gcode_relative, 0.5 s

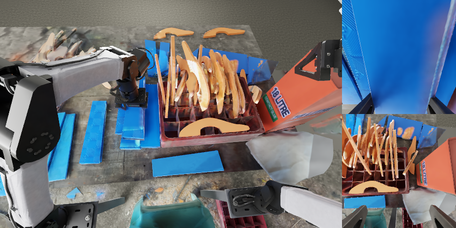R 272 -357 443, 50 -1 -87, -2 -100 0, 92. L 360 98 132, -3 0 -100, -6 -100 0, 68. Camera 63 2 688, 42 -8 -90, -8 -100 5

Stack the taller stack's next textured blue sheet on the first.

T2 G91 G1 X-21.7 Y137.3 Z-24.4 A0.2 B-4.2 C0.9 S27.8
